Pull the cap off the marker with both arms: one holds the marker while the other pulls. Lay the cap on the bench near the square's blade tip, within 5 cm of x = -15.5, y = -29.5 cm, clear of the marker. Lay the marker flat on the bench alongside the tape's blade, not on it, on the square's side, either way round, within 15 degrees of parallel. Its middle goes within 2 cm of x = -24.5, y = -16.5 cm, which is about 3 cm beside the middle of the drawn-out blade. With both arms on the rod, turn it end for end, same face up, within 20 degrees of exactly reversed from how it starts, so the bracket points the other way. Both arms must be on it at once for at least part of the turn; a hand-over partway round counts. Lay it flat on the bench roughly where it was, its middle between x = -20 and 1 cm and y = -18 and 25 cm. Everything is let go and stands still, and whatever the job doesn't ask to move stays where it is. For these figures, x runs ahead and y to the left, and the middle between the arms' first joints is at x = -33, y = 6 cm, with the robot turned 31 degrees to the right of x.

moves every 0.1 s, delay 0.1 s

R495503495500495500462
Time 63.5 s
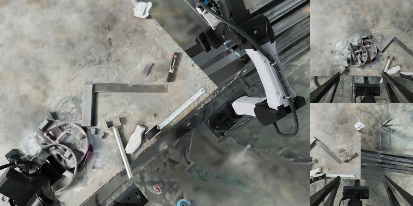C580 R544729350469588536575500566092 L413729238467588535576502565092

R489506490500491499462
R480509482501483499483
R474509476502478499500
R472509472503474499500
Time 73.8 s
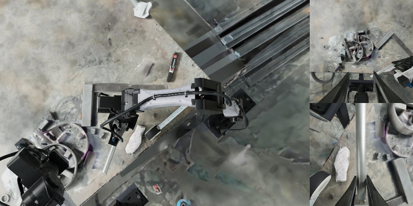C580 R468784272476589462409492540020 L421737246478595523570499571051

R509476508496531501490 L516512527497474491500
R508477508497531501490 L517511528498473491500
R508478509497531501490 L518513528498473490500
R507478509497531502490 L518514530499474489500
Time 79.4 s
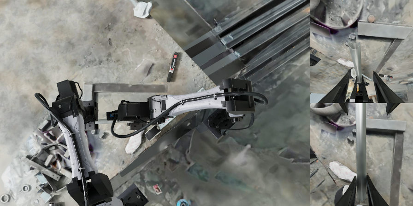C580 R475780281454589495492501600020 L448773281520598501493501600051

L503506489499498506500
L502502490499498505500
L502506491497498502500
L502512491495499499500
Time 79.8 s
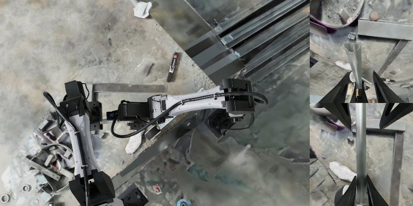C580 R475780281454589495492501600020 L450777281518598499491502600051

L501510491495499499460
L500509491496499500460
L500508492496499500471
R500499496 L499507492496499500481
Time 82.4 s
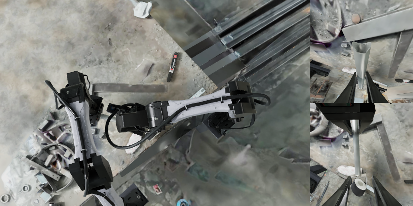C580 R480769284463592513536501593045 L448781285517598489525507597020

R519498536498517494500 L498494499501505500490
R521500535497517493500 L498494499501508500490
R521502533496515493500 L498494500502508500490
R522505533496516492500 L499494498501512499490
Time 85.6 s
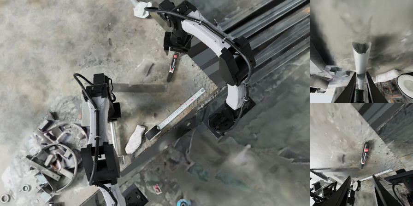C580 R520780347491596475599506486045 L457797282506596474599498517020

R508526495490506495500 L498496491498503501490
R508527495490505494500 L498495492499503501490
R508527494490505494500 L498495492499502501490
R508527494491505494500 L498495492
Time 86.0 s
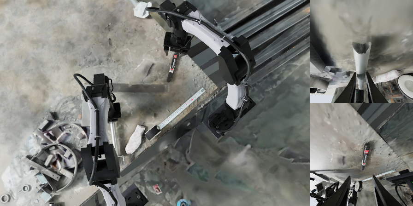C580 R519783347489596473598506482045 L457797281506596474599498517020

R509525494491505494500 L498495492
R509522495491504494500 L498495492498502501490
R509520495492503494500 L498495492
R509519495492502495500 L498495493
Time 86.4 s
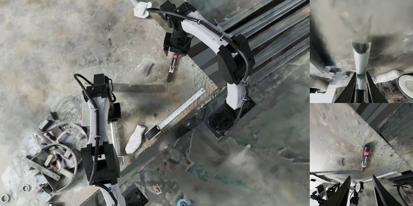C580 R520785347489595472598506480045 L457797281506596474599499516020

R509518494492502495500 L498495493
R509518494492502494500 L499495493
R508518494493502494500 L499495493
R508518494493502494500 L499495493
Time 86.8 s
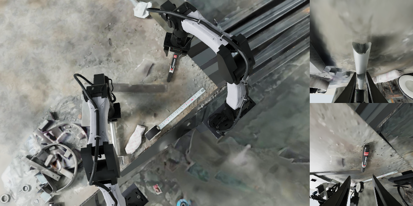C580 R520785347488595472598506479045 L457797281506596473599499516020

R508518495493502494500 L498495493
R508517494493501494500 L499495493
R508517494493501494500 L499495494
R508517494493501494500 L499495494
R508517494493501494500 L499495495
R508517494493501494500 L499495495
R507515496494501495500 L499495495
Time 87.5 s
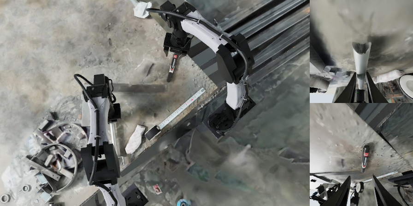C580 R520787347490595470598504479045 L457797281505596473599499516020

R506509497496501497500 L499494495
R505504498498501498500 L499495495
R504501498 L499495495
R503501498 L499494495
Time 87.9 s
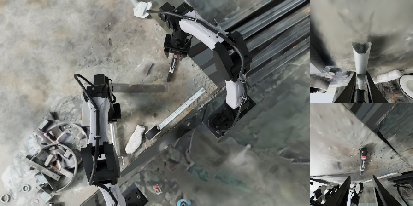C580 R521789346492594468598501479045 L457798281505596473599499516020

R503501499 L499494495
R503500499 L499494496
R503500499 L499494496
R503501499 L499494496
R503501499 L499494496
R503501499 L499494496
R503500499 L499495497
R503501499 L499495498
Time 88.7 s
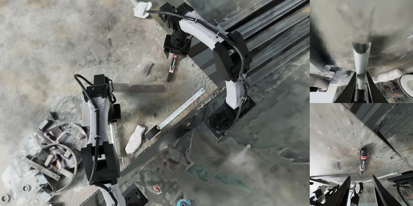C580 R521789346492594468598501479045 L457798280505596471599499515020

R502501499 L499495499
R502500499 L500494500
R502500499 L500494500
R503510497498502499500 L500499500
R504520496498502499500 L499503500
R503528496498503499500 L499508500
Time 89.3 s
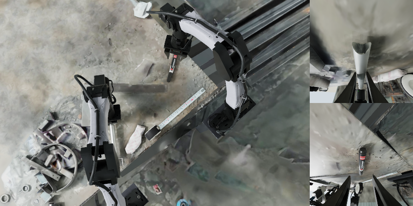C580 R522792345492594467598501478045 L457798279505595470599499515020

R502531497498503499500 L499510502503500501490
R502526497498503499500 L499509501
R502520497498503499500 L499509500
R500510498 L499508500
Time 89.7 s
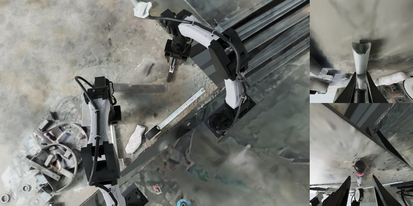C580 R522801345492594466597500476045 L457800279505596472599499515020

R499504498499501500500 L500507500
R499502499499500500460 L500507500499500500521
R499502499499500500460 L500507501499500500521
R499502500500500500479 L500507501500500500517
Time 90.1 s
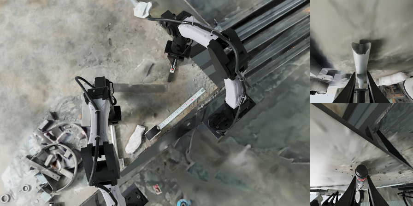C580 R522801344492594466597499475017 L457800279505596472599499515039

R499502500500500500483 L499507502
R499502499500500500483 L500507501
R499502499500500500483 L500507501
R498484501503500503490 L499487503505500501505
R497467502507500506490 L499468505509500502505
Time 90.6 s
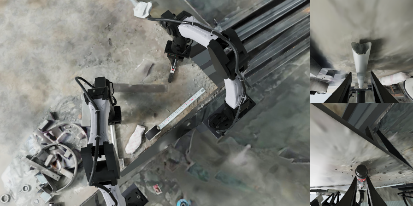C580 R522801344492594466597499475017 L457800278505596472599499515042

R495455488506504505490 L503452507516505502500
R494448472503508503490 L507445507519509503500
R493460461500512502490 L514457507518512502500
R490474455499514501490 L517472508515513501500
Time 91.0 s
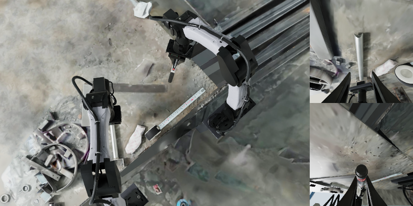C580 R522789339488595470595503470017 L459783280501600491600500508044

R492483462498514501490 L515487508510511500500
R493491466498516500490 L518490510511511500500
R493497466498518500490 L523488513514512499500
R494496465498516499490 L530485514517514498500
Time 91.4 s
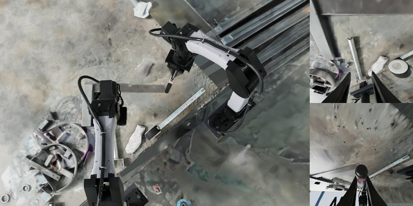C580 R521788326486594470590500457017 L465778283500600503600501495044

R494491467499515500490 L532485515518514497500
R494489481501511502490 L534488515517514496500
R495490490501507502490 L535491514516514495500
R496493497501504502490 L537494514515514494500
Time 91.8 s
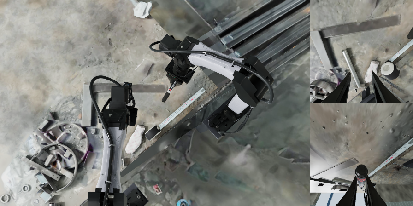C580 R520787319484594470585498447017 L476773289503597525598502480044

R496494497 L538494514515515493500
R497494497 L540495515515515492500
R497494498 L541495514515515492500
R497494498501499503490 L542496514515515491500
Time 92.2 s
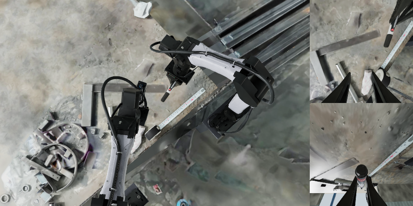C580 R520787318484594470584497445017 L488772294513590541594502466044

R496494498501499503490 L542496513515515490500
R496494498501499503490 L530498508509511492500
R496494498501499503490 L527501505507509493500
R496494498501499503490 L526502508508508493500
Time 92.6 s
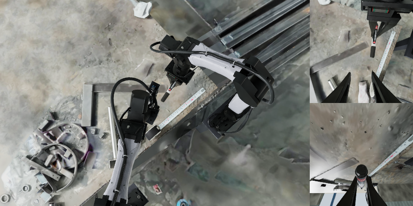C580 R520787318484594470584497445017 L498771298524583551589501455044

R496494498502499503490 L527503507507508494500
R497494499502499503490 L523504505505508495500
R498495499 L518507505503506496500
R499497499 L514511504502504496500
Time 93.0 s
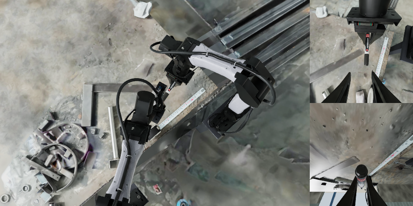C580 R520786318482594471584499446017 L504770301531577556586502450044

R499497499 L512514503500503497500
R499497499 L511516502499503497500
R499498499 L511517503499503497500
R499497499 L511519503498503498500
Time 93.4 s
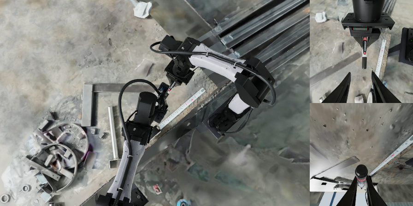C580 R520786318482594471584499446017 L506771302533574558585502448044

R499498499 L511521503497502498500
R499498499 L509518502498502498500
R499497499 L506516502498501498500
R500497499 L505514501497501498500
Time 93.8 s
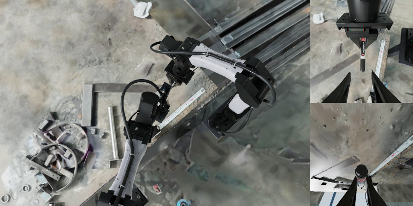C580 R520786318482594471584499446017 L508773302534574558585502447044

R499497499 L505513502497501498500
R499498499 L505512502497501498500
R499497499 L505512502497501498500
R500497499 L505512502497501498500
R499497499 L505512502498501498500
R499497499 L505512502498501498500
R499497499 L504509502
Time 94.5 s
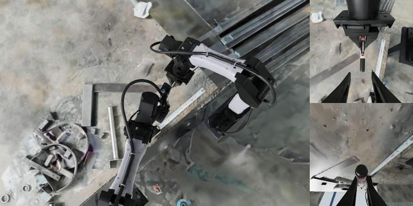C580 R520786318482594471584499446017 L508774302534575557585502447044

R499497499 L504508501
R499497499 L503508501
R500498499 L503508501
L503508501
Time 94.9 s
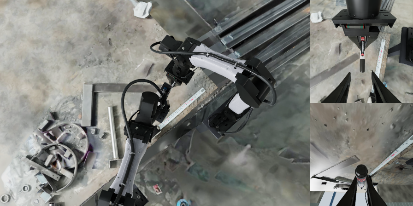C580 R519786318481594471584500446017 L508774302535575557585501447044

L503508501
L503508501
L502508500
L502505499
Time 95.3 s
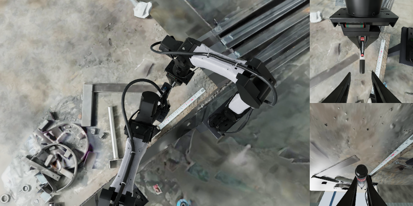C580 R520786318481594471584500446017 L509775302536575556584500446044

L501502500
hold
hold
L504502509501499500500
L507503518503498500500
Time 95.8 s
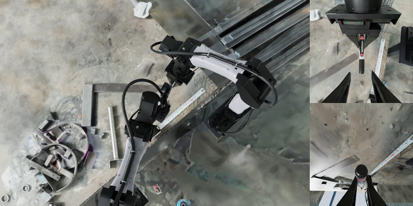C580 R520786318481594471584500446017 L509776303536575556584500446044

L506517516501498501500
L503524511500498502500
L500517508
L498514503
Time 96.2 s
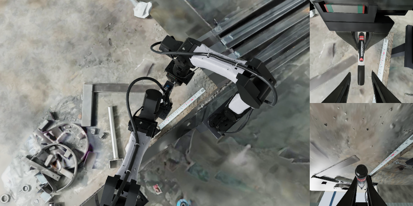C580 R520786318481594471584500446017 L512784306536575555584499446044

L497513502
L498508501500499501500
L500505499499500501500
L500501499500500501460
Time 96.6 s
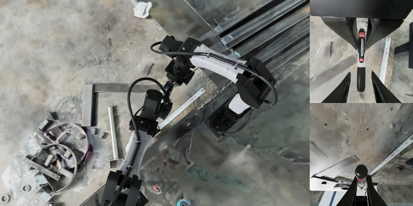C580 R520786318481594471584500446017 L512787306536575555584499446044

L500500500500500500460
L499500500500500500480
L499500500500500500483
L499500500500500500483
